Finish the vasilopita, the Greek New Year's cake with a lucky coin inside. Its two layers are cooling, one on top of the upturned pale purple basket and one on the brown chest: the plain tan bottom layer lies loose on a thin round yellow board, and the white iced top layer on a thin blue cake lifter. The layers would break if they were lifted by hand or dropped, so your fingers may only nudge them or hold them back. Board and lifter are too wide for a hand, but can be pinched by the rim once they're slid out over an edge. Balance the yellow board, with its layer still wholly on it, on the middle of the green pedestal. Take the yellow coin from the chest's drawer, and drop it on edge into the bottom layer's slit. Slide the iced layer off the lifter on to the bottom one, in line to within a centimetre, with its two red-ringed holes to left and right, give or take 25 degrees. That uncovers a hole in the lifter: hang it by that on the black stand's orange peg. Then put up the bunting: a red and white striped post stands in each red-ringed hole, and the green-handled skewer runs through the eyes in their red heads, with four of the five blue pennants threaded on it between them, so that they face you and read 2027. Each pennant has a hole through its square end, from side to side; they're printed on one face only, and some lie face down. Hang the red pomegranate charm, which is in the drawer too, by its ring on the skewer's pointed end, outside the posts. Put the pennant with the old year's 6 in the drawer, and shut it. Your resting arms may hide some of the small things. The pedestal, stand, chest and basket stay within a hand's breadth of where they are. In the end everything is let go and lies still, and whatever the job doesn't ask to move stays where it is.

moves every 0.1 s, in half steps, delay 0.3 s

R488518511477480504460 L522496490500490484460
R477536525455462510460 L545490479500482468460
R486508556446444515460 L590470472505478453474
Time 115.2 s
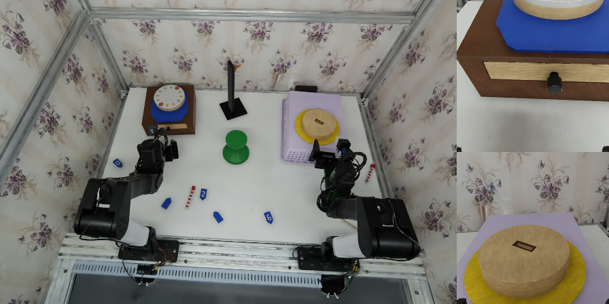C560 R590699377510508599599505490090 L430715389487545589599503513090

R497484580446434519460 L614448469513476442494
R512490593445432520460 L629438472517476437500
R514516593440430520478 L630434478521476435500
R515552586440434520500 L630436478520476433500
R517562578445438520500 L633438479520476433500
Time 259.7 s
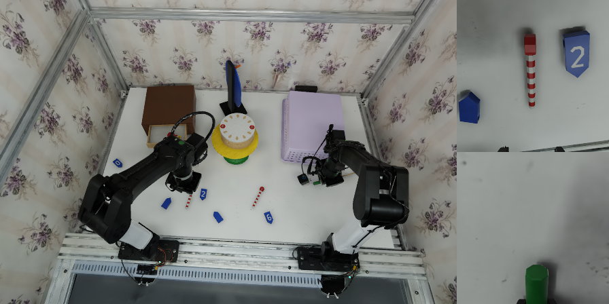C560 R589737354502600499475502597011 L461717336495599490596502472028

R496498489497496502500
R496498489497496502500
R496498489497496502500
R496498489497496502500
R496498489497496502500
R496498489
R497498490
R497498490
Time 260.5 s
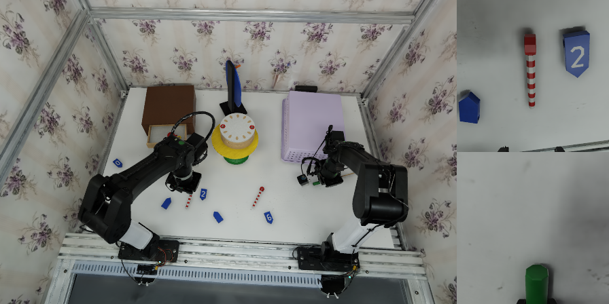C560 R589738354502600499474502597011 L461717336495599490596502472028

R495498491
R496498493
R497498495
hold
hold
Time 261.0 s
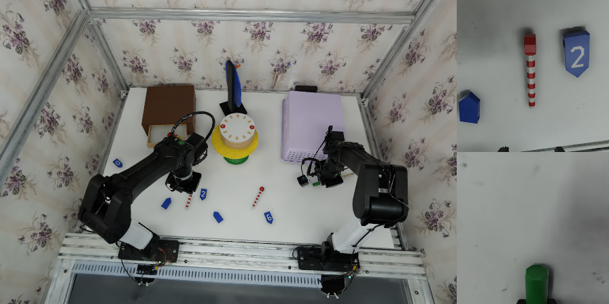C560 R588738353502600498473503596011 L461717336495599490596502472028

R500498504
R500498504
R500498504
R500498504
R501498506
R501498506
R501498506
R500498504503500501520
R501498506503500501520
R500498504503500501513
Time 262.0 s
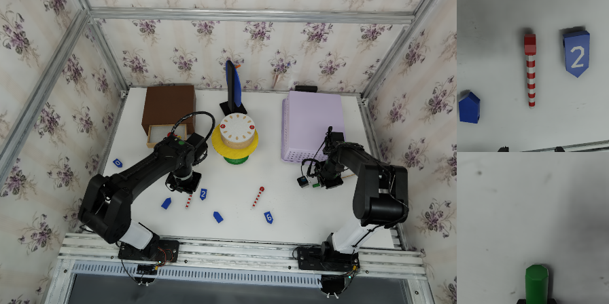C560 R588738352502600497473504596011 L461717336495599490596502472028

R500500504
R502500503
R502500503
R501500495497502499500
R499500487493502500500
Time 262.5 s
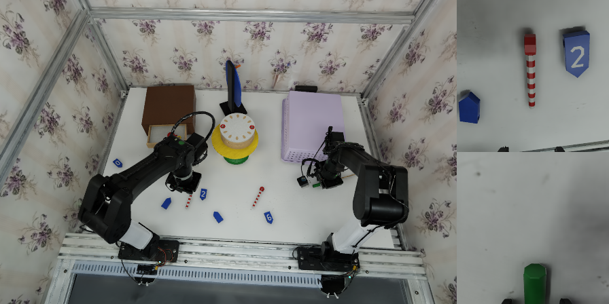C560 R588738352501600497473503596030 L461717336495599490596502472028

R501470481492516498500
R504440475488530495500
R503424482494566485500
R505422488498598476500
R500442484497614471500
R502456480499622470500
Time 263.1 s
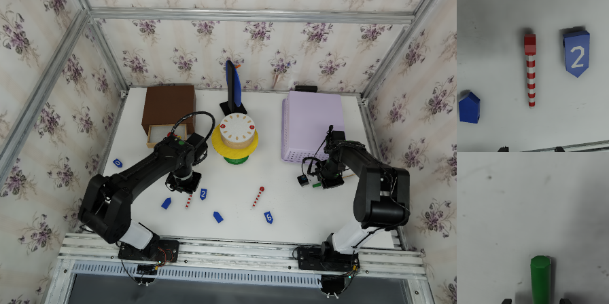C560 R588733351501600496480504598030 L461717336495599490596502472028

R503464482505624469500
R504466484513624467500
R505466488520622466500
R506466494527622466500
R508468498531620466500
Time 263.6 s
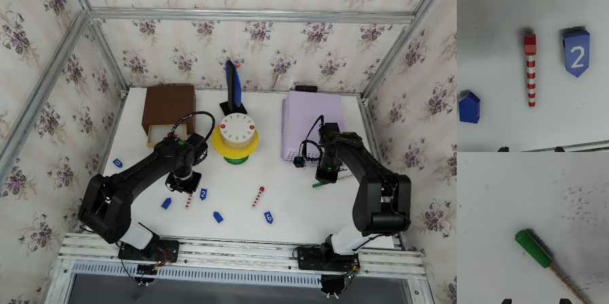C560 R587723350513599495541500591030 L461717336495599490596502472028

R507470500537620467500
R507474500544618468500
R506476503548616468500
R506480506554614469500
R506484506557614470500
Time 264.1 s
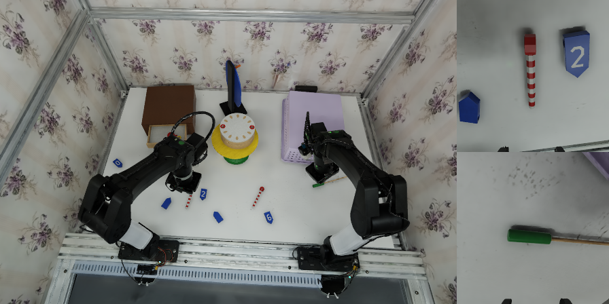C560 R585719348526596496587479545030 L461717336495599490596502472028

R507488508563612473500
R508492507566610474500
R508500507569608476500
R508504509574604476500
R505508513579602480500
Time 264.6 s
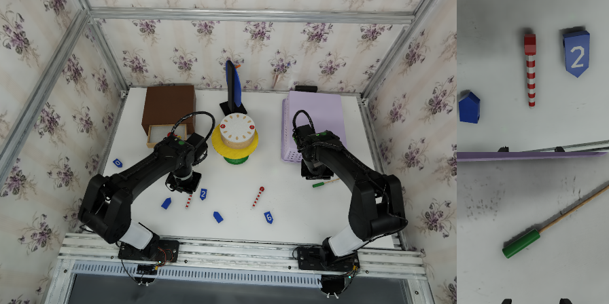C560 R582717347539592503590463476030 L461717336495599490596502472028

R503512517584598482500
R502520515581590484500
R502528515577582486500
R504528511558560488500
R508524509541542488500
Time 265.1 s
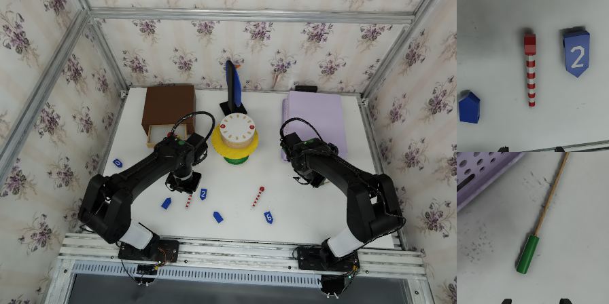C560 R579719347551585514552483416030 L461717336495599490596502472028

R509514508525524488500
R512508505511510487500
R514504504505504485500
R514502504504502486500
R514502504504502486500
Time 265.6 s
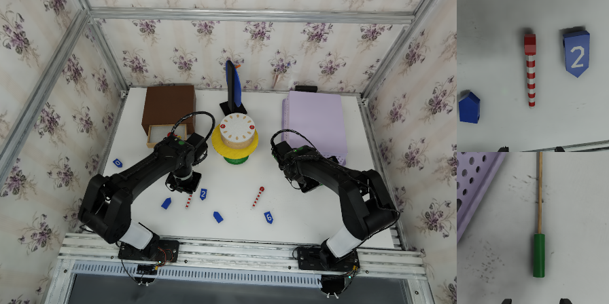C560 R577724347556581519530501405030 L461717336495599490596502472028

R514502504502502487500
R514502504502502487500
R513502502502502487500
R508500502502500492500
R505498501
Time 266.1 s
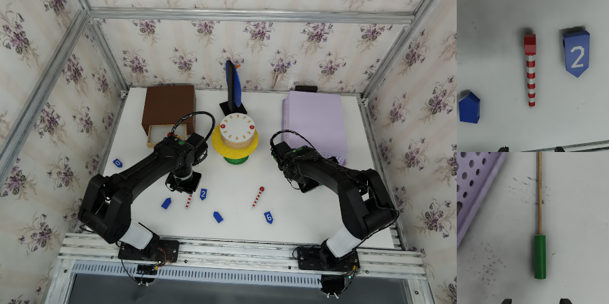C560 R578724347558579519529502404030 L461717336495599490596502472028

hold
hold
hold
hold
R521502513515502478500 L510526522505500497500
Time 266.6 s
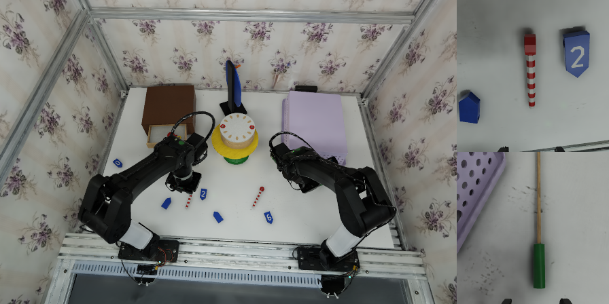C560 R579724348561576520529502404030 L461717336495599490596502472028

R544504528529502454500 L519552542510500494500
R557518527531502438500 L517574546509500495500
R558524524529502435500 L512586541
R547524522523500448500 L509576532502500499500
R536522519518498460500 L509566525
R525524516514498476500 L505556518500502500500
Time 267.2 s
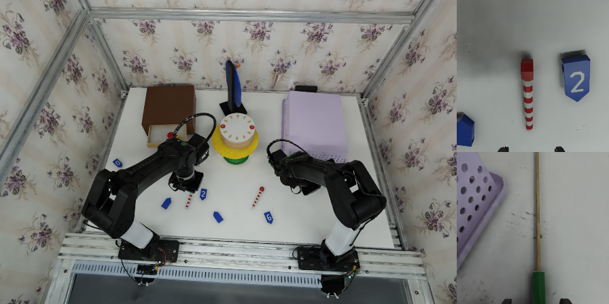C560 R585727349576560524529502404030 L462724339496600492596501473028

R519530512509500488500 L501552509
R518532508506500494500 L497536502497502502500
R519534505501502497500 L495522496
R514522501 L496512498
R509512499 L496512498
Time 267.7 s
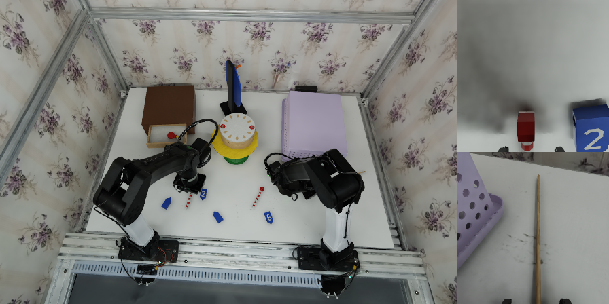C560 R591734351587541529531502405030 L463735342496600492596501473028

R505506497 L495512496
R505506497 L495512496
R505506497494502501500 L495512496
R505506497494502501500 L496510498
R504506495494502501500 L497506499
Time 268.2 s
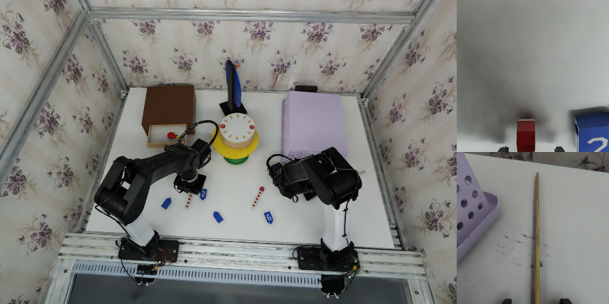C560 R593736351587539529530504405030 L463736342497600492596501473028

R502506496494502501500
R501506497
R501506497
R501506497
R501506497
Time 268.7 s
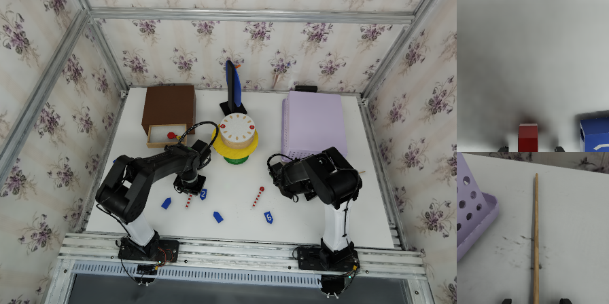C560 R593736351587539529530503405030 L463737342496599491596501472028

R501506497
R501504497
R500506496
R498504497
R498504497
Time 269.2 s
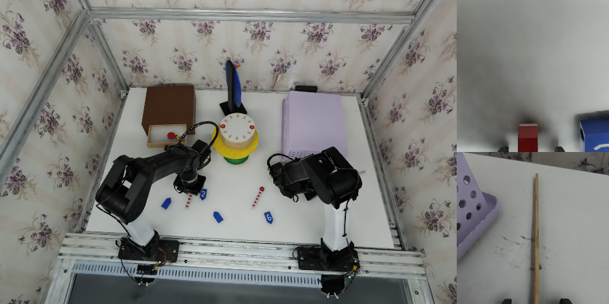C560 R594736351588539528530501405030 L463737342496599491596501472028

R500504496499502503470 L499500498498500501472
R501504497501502502470 L499500498498500501472
R501504497501500502489 L499500498500500500490
R499504498500500500490 L500500500500500500494
R501504497500500500490 L499500498500500500494
R501504497500500500490 L500500500500500500494
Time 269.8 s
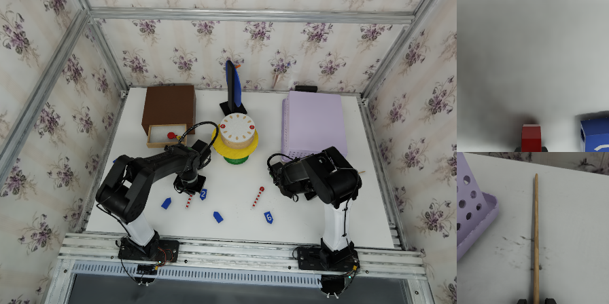C560 R594736351588539528530501405011 L463737342496599491596501472007

R499504498
R499504498
R499504498
hold
R499504498
R499504498
R499504498
hold
R499504498
R499504498
R499504498
R499504498
R499504498
R502466492490498499490 L493470483496498505494
R505428485481496495490 L484440468492496507494
R490378499483480494490 L493414479503494505494
R472332520490462490490 L510396506521492500494
R446314551503436485490 L528394532536490495494
R429320569508418474490 L537402544543490494494
R423348572512412468490 L540408546547488494494
